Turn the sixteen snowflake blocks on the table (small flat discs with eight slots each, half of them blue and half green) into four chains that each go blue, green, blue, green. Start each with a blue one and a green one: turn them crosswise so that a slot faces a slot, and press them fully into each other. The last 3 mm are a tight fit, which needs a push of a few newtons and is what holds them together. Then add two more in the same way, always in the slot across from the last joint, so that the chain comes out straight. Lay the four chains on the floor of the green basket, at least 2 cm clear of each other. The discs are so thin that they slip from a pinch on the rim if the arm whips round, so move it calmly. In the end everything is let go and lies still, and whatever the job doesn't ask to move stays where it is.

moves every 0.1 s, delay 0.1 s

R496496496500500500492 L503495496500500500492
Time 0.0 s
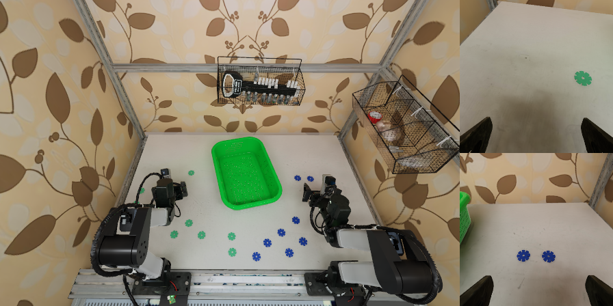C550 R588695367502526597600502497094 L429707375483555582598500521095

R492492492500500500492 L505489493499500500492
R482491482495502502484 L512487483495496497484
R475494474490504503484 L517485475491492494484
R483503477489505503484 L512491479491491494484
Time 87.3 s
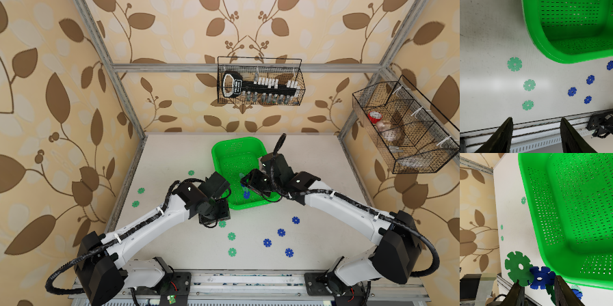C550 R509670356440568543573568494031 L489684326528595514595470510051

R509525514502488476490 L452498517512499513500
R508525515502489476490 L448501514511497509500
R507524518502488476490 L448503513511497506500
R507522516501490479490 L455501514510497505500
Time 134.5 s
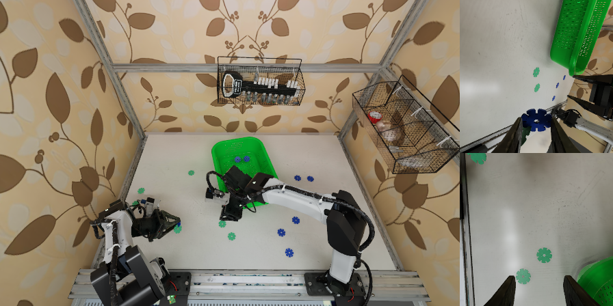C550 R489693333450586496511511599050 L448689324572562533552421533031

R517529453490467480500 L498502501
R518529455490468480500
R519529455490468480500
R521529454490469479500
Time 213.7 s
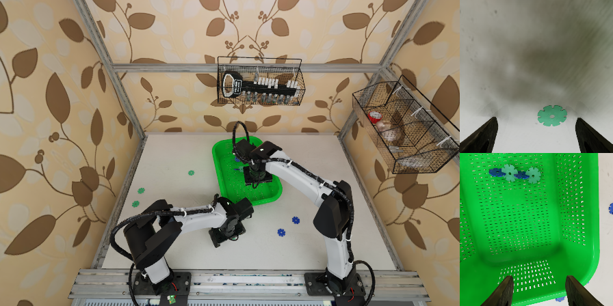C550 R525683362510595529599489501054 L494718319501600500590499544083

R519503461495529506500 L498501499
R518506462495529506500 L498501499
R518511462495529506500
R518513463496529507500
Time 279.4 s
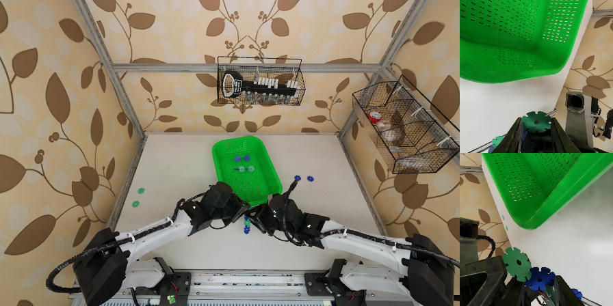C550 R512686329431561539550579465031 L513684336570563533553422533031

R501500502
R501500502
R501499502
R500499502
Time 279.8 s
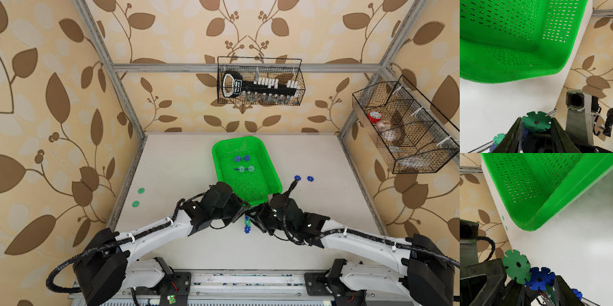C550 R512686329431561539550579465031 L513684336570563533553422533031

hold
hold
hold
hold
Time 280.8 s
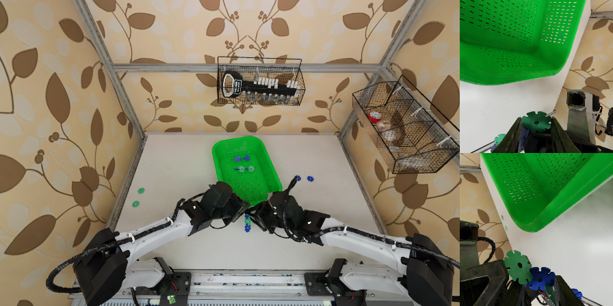C550 R512686330431562538551578464031 L513684336570562535553422533031

R499492508503501501490 L499503498
R499492508503501501490 L499503498
R499492507503501502490 L499503497
R499493506503501502490 L500503497
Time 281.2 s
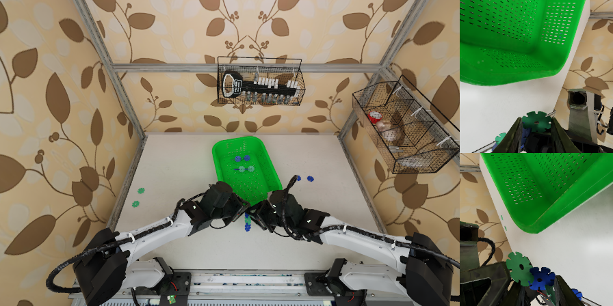C550 R512685331432562538552578465031 L513684336570562535553422533031

R499493506503502502490 L499503497
R499493506503502502490 L499503498
R499493506503502502490 L499503498
R499493506503502502490 L499503497
R499493506503502502490 L499503497
R499493506503502502490 L499503497
R499493506503502502490 L499503498
R499493506503502502490 L499503498
R499494505503502502490 L499503497
R499494504 L499504497
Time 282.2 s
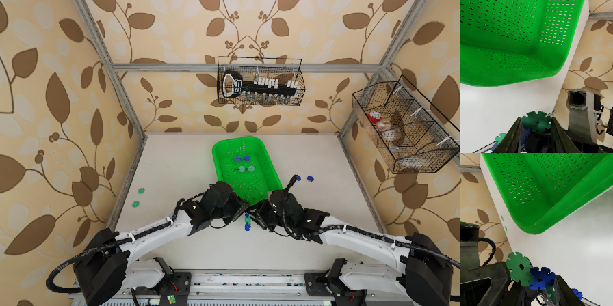C550 R512685331431562538552578465031 L513684337570562535552421533031

R499495504 L499504496
R499495503 L499504496
R499495503 L499504496
R499495503 L499504496
R499495503 L499504496
R499495503 L499504496
R499496503 L499504496
R499496503 L499504496
R499496503 L500503497
R499496502 L500503497
R499496502 L500503497
R500496502 L500503497
R500496502 L500503497
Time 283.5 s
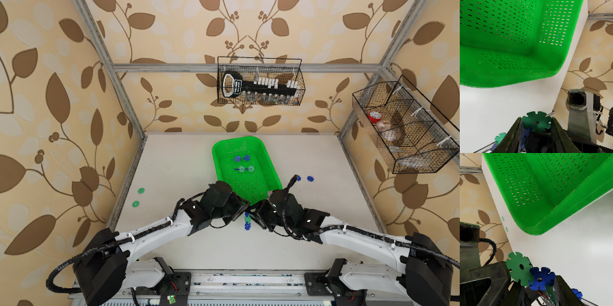C550 R512685331432562539551579465031 L513683337570561536552421533031

R500496502 L500503497
R500497502 L500503496
R500497501 L500504496
R499498501 L500505496
R499498501 L500505496498501502490
L499505496498501502490
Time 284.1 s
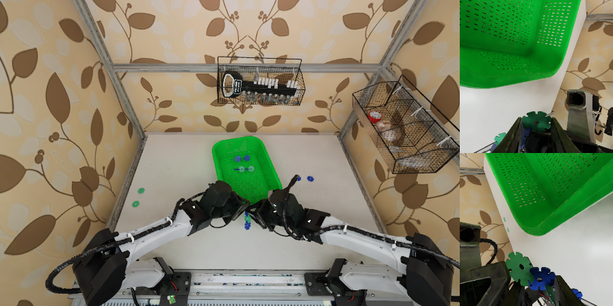C550 R512684332432561540551579466031 L513683338571561536552421532031

L499506495497501502490
R499502497499499500490 L500506495497501502490
R499505493 L499506495497501502490
R499507491 L499506496497501502490
R499508490498499500490 L500506495498501502490
R499507491497499500490 L500505496
R500506492497498499490 L500504498
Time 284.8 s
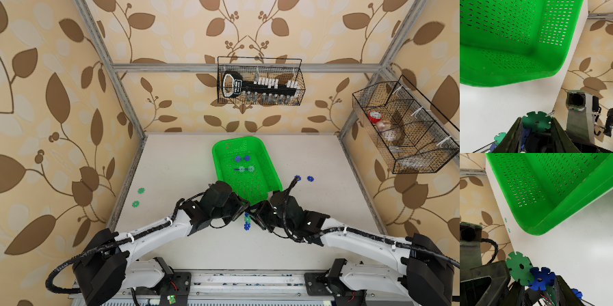C550 R512685331431560541549580466031 L513683337570562535552421533031

R500505493497498499490 L500503499499501501514
R500505493498498499490 L500502499499500501513
R500505493498498498490 L500502499499500501509
R500507492497497498490 L500500502
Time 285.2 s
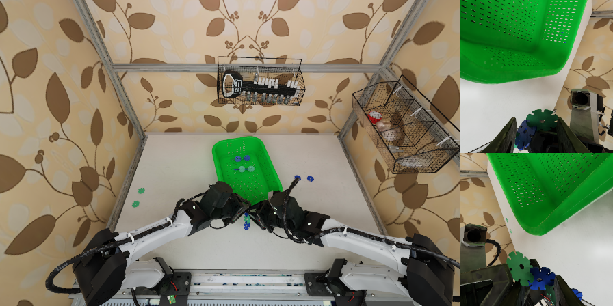C550 R512684331431559542548581466031 L513684336570563534553422534044

R500508492497497498490 L500500502
R500507492497497498490 L500500502
R500507492497497498490 L501500502
R500506493497497498490 L500499503
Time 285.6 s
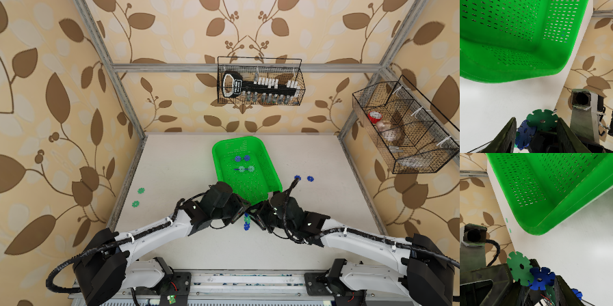C550 R512685331431559542548581466031 L513684336570563533554423534044

R500505494497498498490 L498496503
R499505494497498499490 L495492503
R500504495498498499490 L490486502502499499507
R500503496 L485480503502499498507
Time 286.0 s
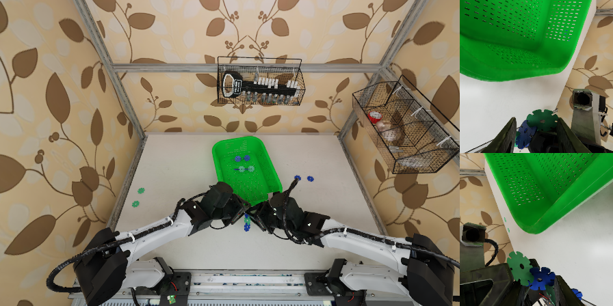C550 R512685330431560541549580465031 L512685335569565532555424535045

R501504498 L473477508504499498505
R503504501 L464476513505500498500
R507502502499502497490 L455483518507504502500
R508501498497500495490 L457483523511509502500
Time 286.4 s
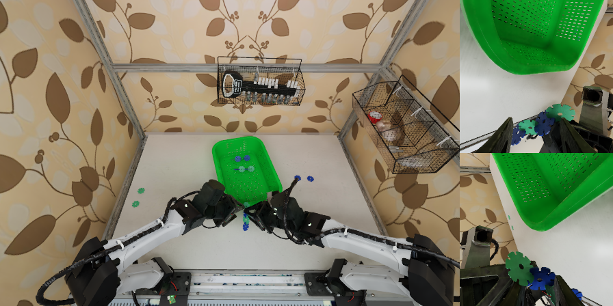C550 R511683331429557542547582467031 L503685333567569526558429539051

R507501496496498495490 L467481523514513502500
R507499500497494490490 L470478525517517502500
R508500503498491486490 L470477529519520503500
R507504501497489484490 L473479529519517502500
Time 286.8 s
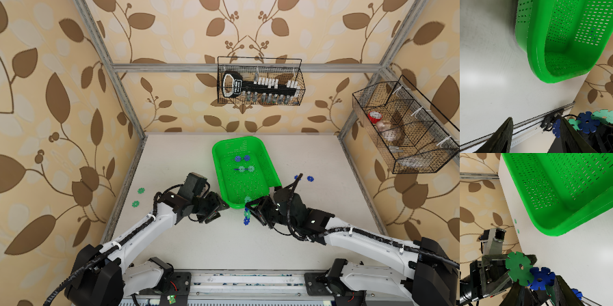C550 R512677334430555546546584470031 L490687335564575517567434534051

R505511501497486481490 L471483528519519504500
R505520500496484477490 L468486527519520505500
R505523499495485478490 L470486529519518505500
R505522500496484477490 L466490530520518506500
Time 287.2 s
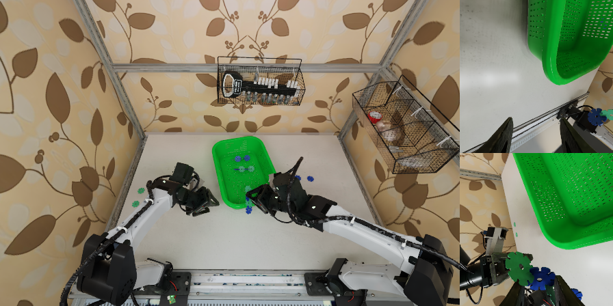C550 R513670341433559546556580479031 L480688339563578508575437521051

R506523501497483477490 L464493529520520508500
R505524501496484479490 L466493529519517507500
R505526502496483478490 L463495530519519509500
R505527503496483477490 L459497530519520511500
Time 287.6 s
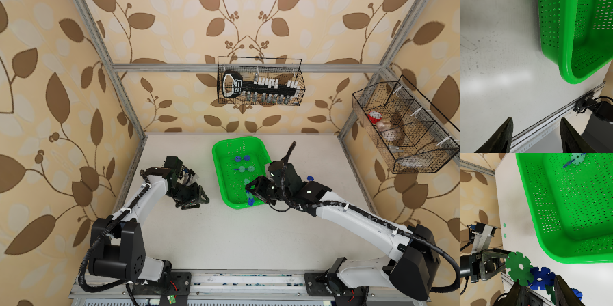C550 R513669348439566544569571489031 L470689343560580501580440504051

R504526501495484479490 L461498530518517511500
R505528502496484479490 L456502530518518513500
R506530502496484478490 L452505528517519514500
R505530501495485480490 L454504529517516514500
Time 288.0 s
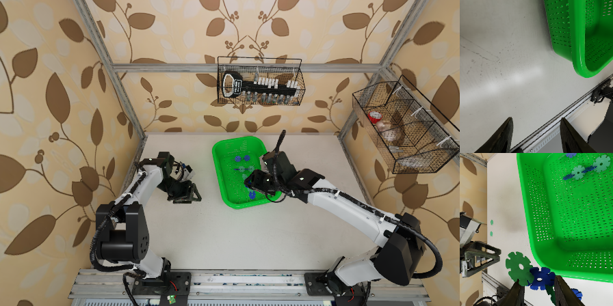C550 R513669354445572541580560502031 L461690347556583496582444487051

R506531503496486479490 L451506529517517515500
R507533504496485478490 L449507528516519516500
R507532503496487479490 L452506528515517516500
R507534504496486479490 L449508528515517517500
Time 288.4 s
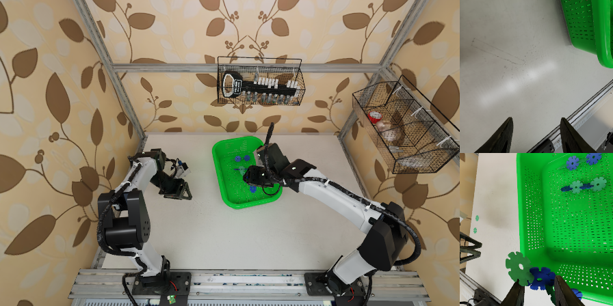C550 R512671360451577541587548514031 L451693351549587492582451470051

R508536504496486477490 L446509527515519517500
R507534502496487479490 L449507527514516516500
R507536503496487479490 L446509528514517517500
R509538502496486478490 L444509527514518518500
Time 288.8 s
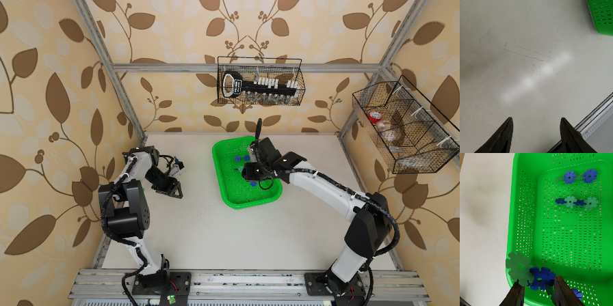C550 R512675366459581542591533526031 L441696355540591490579460454051

R508536501495488480490 L448507526514516517500
R508539502496488479490 L444509528514517518500
R509540502496487478490 L442510529514518519500
R508538500496488479490 L445508529513516518500
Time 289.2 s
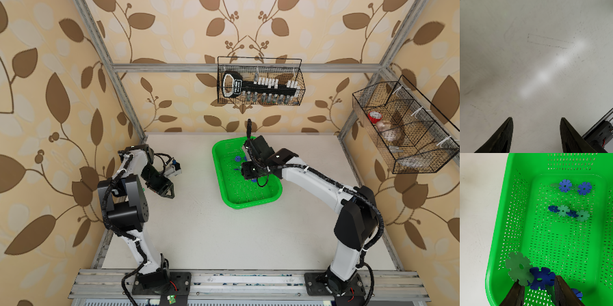C550 R512679373468584544591515538031 L430700358529595488572470438051

R508540500496488479490 L442509530514516518500
R508541500496487478490 L439509531515517519500
R507539499496488480490 L443508531515515518500
R506541499496488479490 L440509532514516519500
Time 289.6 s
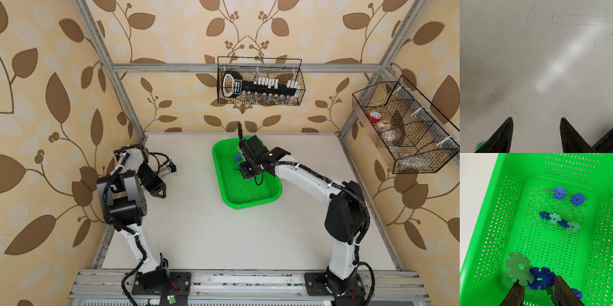C550 R512684378476585547588499547031 L419705362520597488563478426051

R507542499496487478490 L438510534514517520500
R505539499496488480490 L440509533514515519500
R505540499497488480490 L438511533514512518500
R505540499497488480490 L437512533513509516500
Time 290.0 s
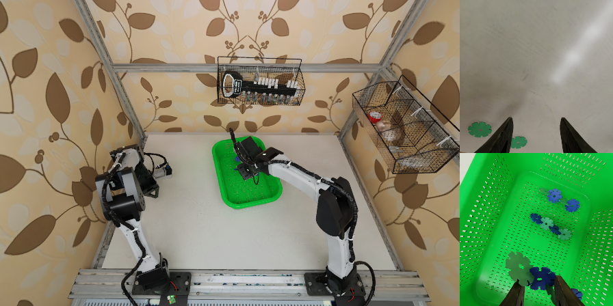C550 R514690382484586549583485553031 L411710365512599490553485417051

R503539498498488481490 L437512534512507515500
R502545500498488481490 L442513531511504514500
R501548499497488482490 L451511527511502513500
R501549498496490483490 L458508524510501512500
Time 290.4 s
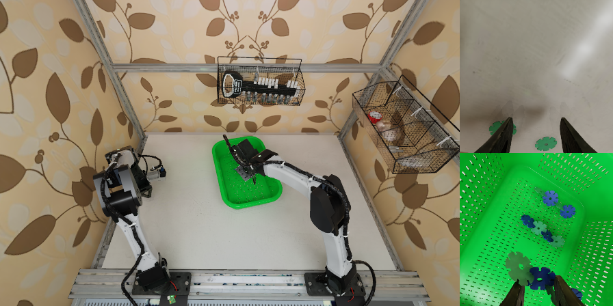C550 R515695387491584553576471559031 L401716369508599492548489413051

R501548495494492487490 L463501522510500511500
R502544492493495490490 L466497521510499511500
R502540489492496492490 L468497518509498511500
R503539488492497493490 L470497517508498511500
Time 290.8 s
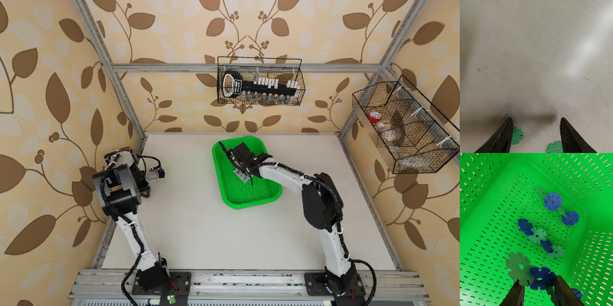C550 R514701390494583556570463562031 L399718371507600493546491412051

R504539485490498493490 L470497517508498511500
R506541484490498493490 L470497517508498510500
R507543483489499493490 L473496515508498509500
R507543483489499493490 L481496513507498507500
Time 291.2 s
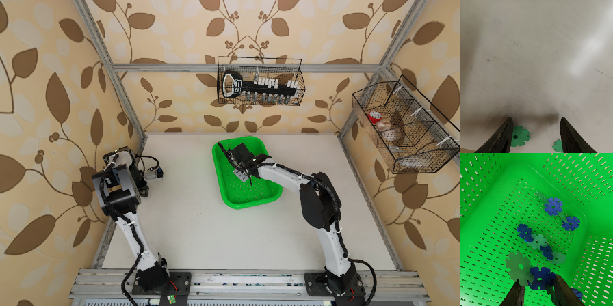C550 R513703392494582557569462562031 L395718372503600496547495412051

R507543482489499493490 L490497510505499505500
R508543481488499493490 L497497507503500502500
R508540481488499493490 L500497504
R508539480488498493490 L502497502
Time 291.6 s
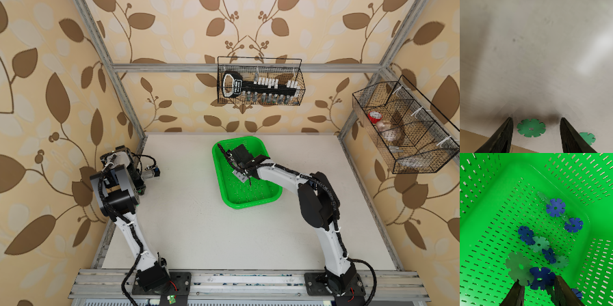C550 R512705393493581558569462562031 L390718375498600500548501412051

R508537479488498493490 L502497501
R507536479489498493490 L502498501
R507536479488499493490 L502498500
R508536479488499493490 L502498500
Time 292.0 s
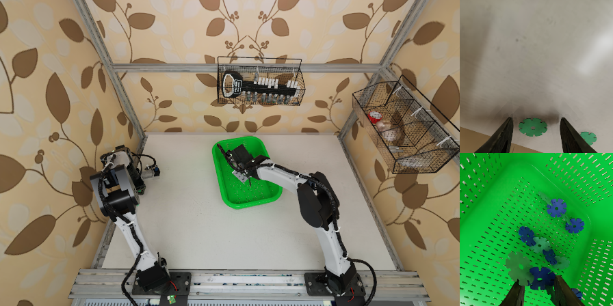C550 R512705393493582558569462562031 L390718375498600500548502412051

R509533481489499493490 L502499499
R508524483491499495490 L502498499
R504512488494499497490 L502499499
R500502494 L502499499
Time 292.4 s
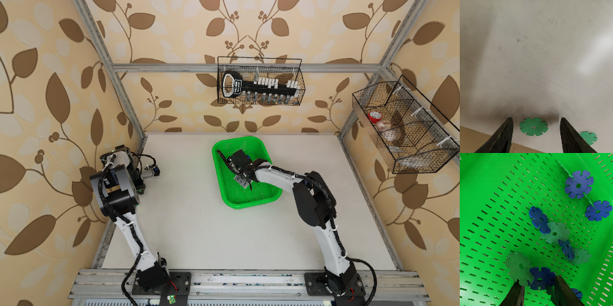C550 R515714389499586551566463565031 L390718375498600500548502412051

R498498498 L502499500
R497497500
R497497501
R497497502
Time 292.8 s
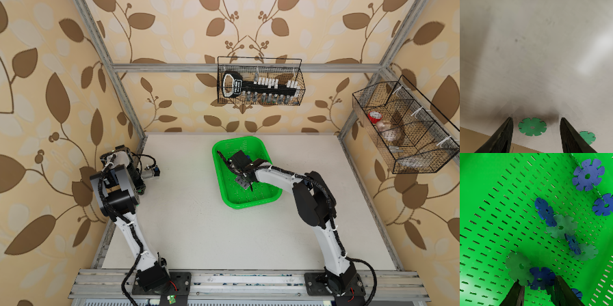C550 R516715387499588548565464566031 L391718375498600500548501412051

R497497501
R497496502
R497497502
R498497502
hold
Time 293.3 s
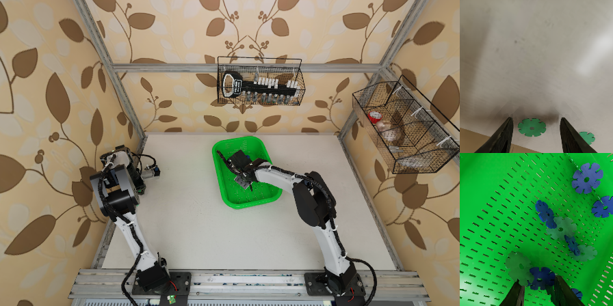C550 R515714388499587549565464566031 L391718375498600500548501412051

hold
hold
R500500500500500501524 L499499500
R500500500500501500524 L498498500
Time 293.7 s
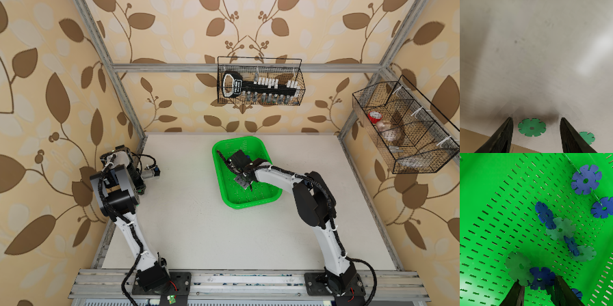C550 R515714388498587549565464566034 L391718375498600500548501412051

R500499500500501500517 L499499500
R500498500
R501495498
R501492497
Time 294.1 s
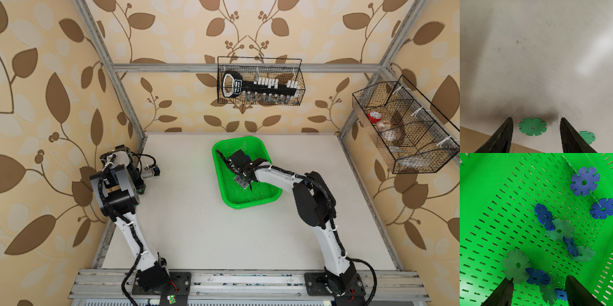C550 R515713388498587549566464566054 L391718375498600500548501412051

R502484494
R501476491
R505463490501503501500
R509448491501506503500
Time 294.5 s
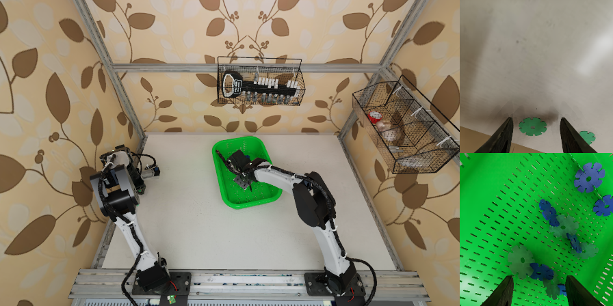C550 R515713386500588547565465567054 L391718375498600500548501412051

R509448496502506503500
R514446499502513505500
R520452497499519505500
R529458496497524505500
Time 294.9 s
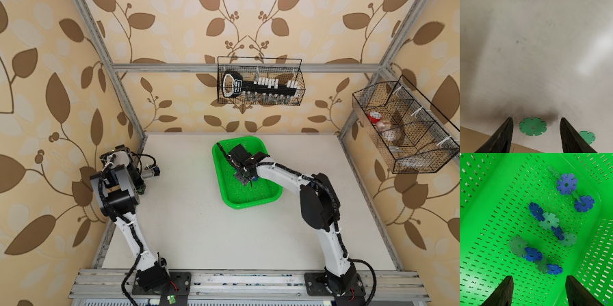C550 R515701384500589547573468561054 L391718375498600500548501412051

R533458495496526506500
R540462496495528506500
R543463497495529506500
R543465497495529506500
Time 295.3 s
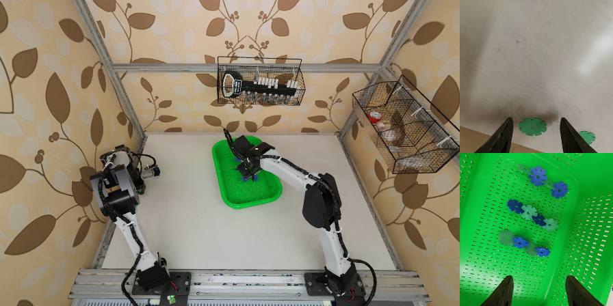C550 R521693385504590543585474545054 L391718375498600500548501412051

R542469495495528506500
R543477494494528506500
R544483494493527506500
R545488495493527507500
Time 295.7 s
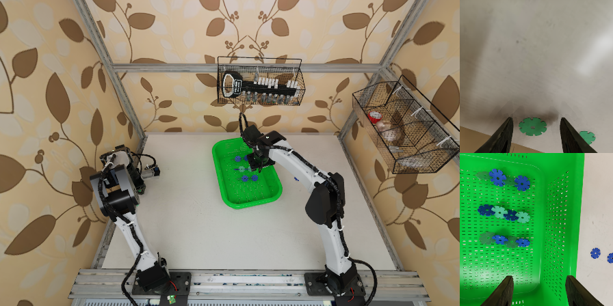C550 R531685386510592538596482521054 L391718375498600500548501412051

R544491496493527507500
R543496496493527507500
R540498497494527507500
R539503497494527507500
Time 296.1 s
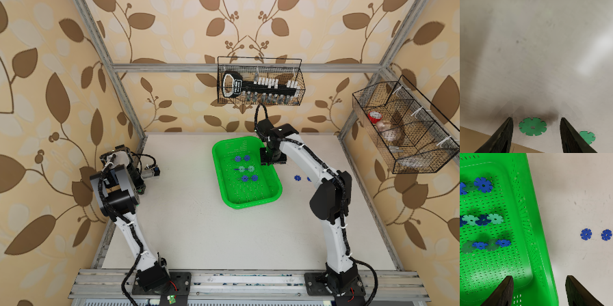C550 R543683388512595530599489495054 L391718375498600500548501412051

R538507497494527507500
R536512498493527507500
R535517497493526507500
R534523496492526507500
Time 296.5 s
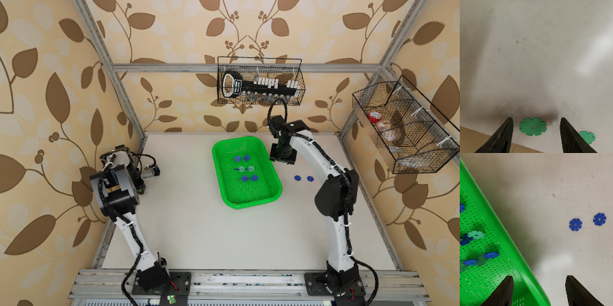C550 R554684390512596523595496469054 L391718375498600500548501412051

R532528496491526507500
R530530497491526507500
R528532498492526507500
R527535497492526507500
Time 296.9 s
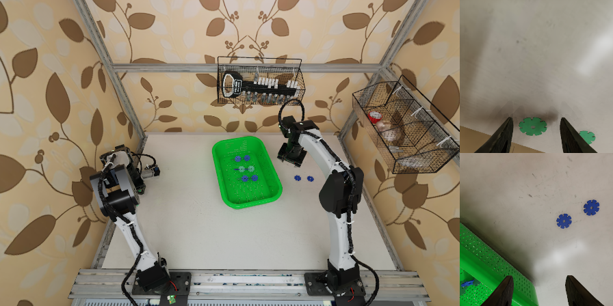C550 R563690391510598515584500445054 L391718375498600500548501412051

R526535497492526508500
R524536499492527508500
R523537499492527508500
R520538497493522506500
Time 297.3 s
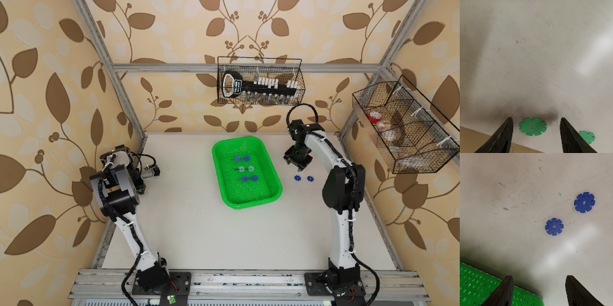C550 R571698392506600508566502425054 L391718375498600500548501412051

R517536495493517505500
R514531495495513504500
R512526496496510503500
R510520494496507502500
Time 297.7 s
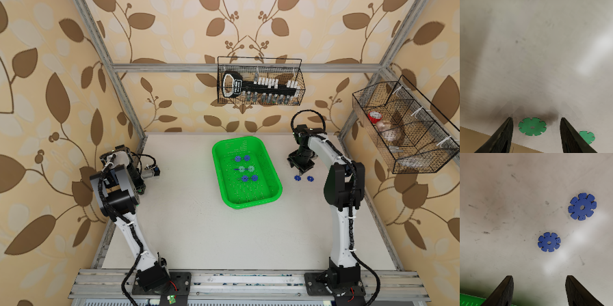C550 R576707393502600503552502415054 L391718375498600500548501412051

R508518494496504501500
R508518493496502501500
R508519492495502501500
R508520491495501500500
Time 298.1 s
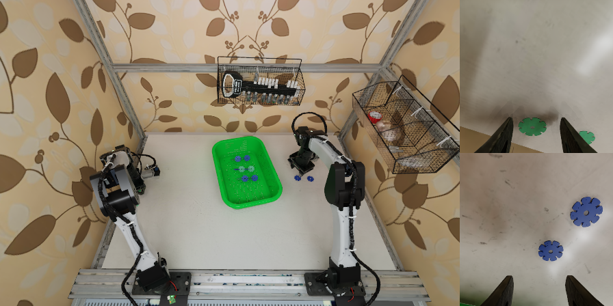C550 R577711394500600504549503413054 L391718375498600500548501412051

R509519491495501500500
R508518491496501500500
R508516491496501500500
R508514491496501500500
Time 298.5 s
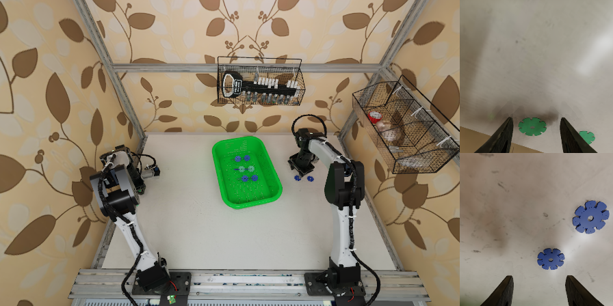C550 R577714394500600504548503413054 L391718375498600500548501412051

R507511491496501500500
R506509491495501500500
R506509490495500500500
R506509490495500500500
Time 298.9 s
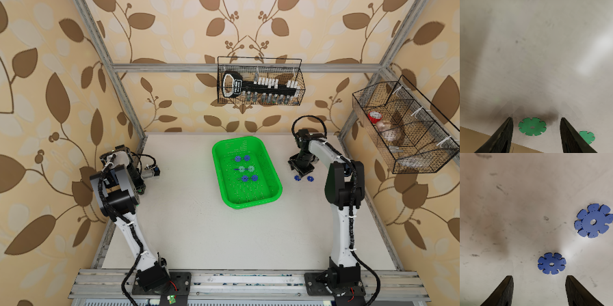C550 R577715395500600504548504412054 L391718375498600500548501412051

R506508490495500500500
R506507490495500500500
R504506492496500500500
R501503494
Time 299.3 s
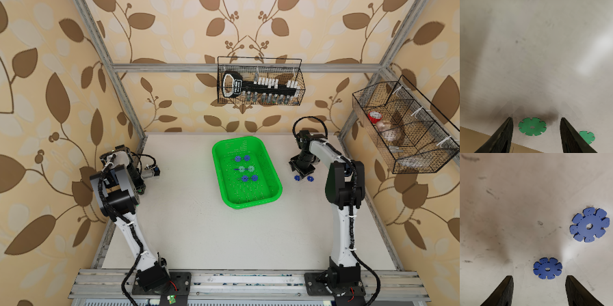C550 R579716394500600502547502412054 L391718375498600500548501412051

R500501496
R499500498
hold
hold
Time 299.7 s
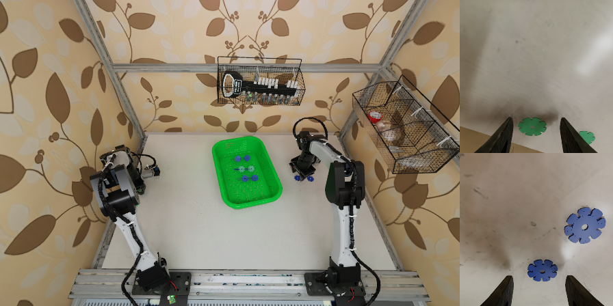C550 R579717393500600501548500412054 L391718375498600500548501412051

hold
L499497500500493501500
L499494499500486500500
L497493499500478500500
L496492498500474500500
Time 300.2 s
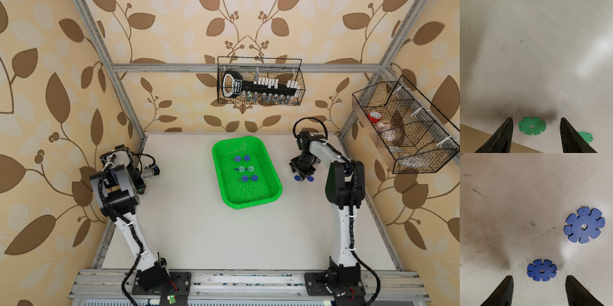C550 R579717392500600500548500412054 L391717375498600500553501415051

L495493498500471500500
L493493499500470500500
L490494499501469500500
L489495499501469501500
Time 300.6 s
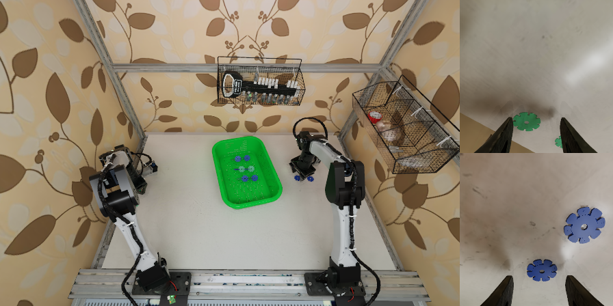C550 R579717392500600500548500412054 L390717374499600499573500431051

L489497500501469501500
L491498501501469501500
L492501502501470501500
L492504502501472501500
